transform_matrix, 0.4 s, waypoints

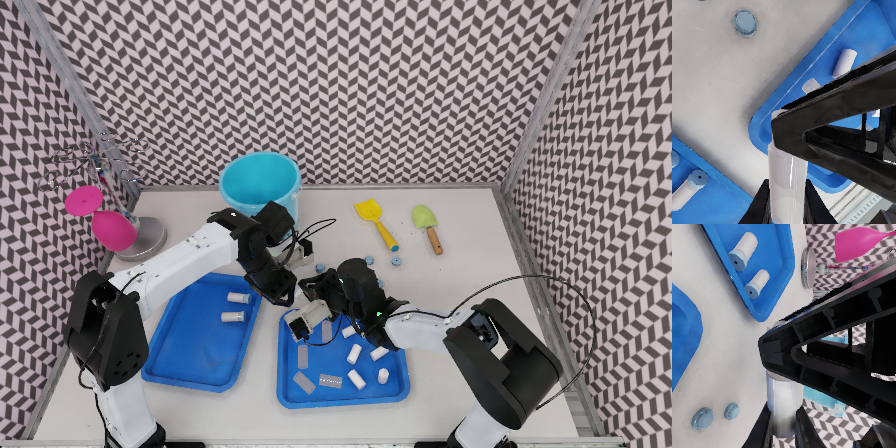R 320 17 129, 52 75 -41, 27 31 91, 16. L 287 56 129, -6 -28 -96, -66 -71 25, 22. Camera -124 -63 881, 64 1 -77, 0 -100 -1
right matrix: -0.812 0.271 0.518 0.320 0.582 0.305 0.753 0.017 0.046 0.913 -0.406 0.129; gripper: 0.016
left matrix: 0.752 -0.656 -0.060 0.287 -0.643 -0.712 -0.281 0.056 0.142 0.250 -0.958 0.129; gripper: 0.022

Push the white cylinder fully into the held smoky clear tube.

right matrix: -0.815 0.263 0.516 0.320 0.578 0.311 0.755 0.017 0.038 0.913 -0.405 0.129; gripper: 0.035
left matrix: 0.747 -0.663 -0.053 0.287 -0.648 -0.709 -0.278 0.058 0.147 0.242 -0.959 0.128; gripper: 0.017
